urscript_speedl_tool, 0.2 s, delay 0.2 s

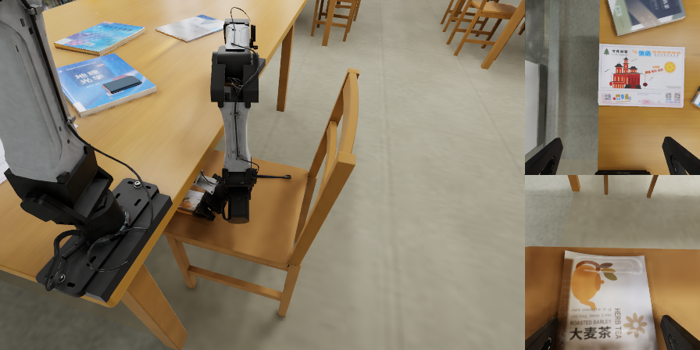R -167 669 523, -72 66 20, 25 -2 97, 94. L -508 80 262, -44 89 13, 26 -1 97, 95. Camera 391, 3 72 69, 100 -3 0

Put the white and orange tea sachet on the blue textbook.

speedl(in_tool([-0.001, 0.002, 0.001, 0.00, 0.00, 0.00]), a=5) # right
rq_move(0) # right
speedl(in_tool([0.000, 0.000, 0.000, 0.00, 0.00, 0.00]), a=5) # left
rq_move(0) # left
